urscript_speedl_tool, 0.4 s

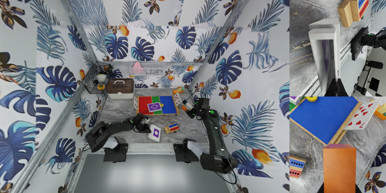R 382 660 377, -7 83 56, 75 -33 58, 29. L 54 806 239, 78 59 -22, 58 -81 -13, 2. Camera 899, 1 78 63, 100 -1 0

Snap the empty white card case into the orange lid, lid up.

speedl(in_tool([0.000, 0.000, 0.000, 0.00, 0.00, 0.00]), a=5) # right
rq_move(255) # right
speedl(in_tool([-0.020, 0.074, -0.097, 0.25, -0.20, 0.34]), a=5) # left
rq_move(255) # left
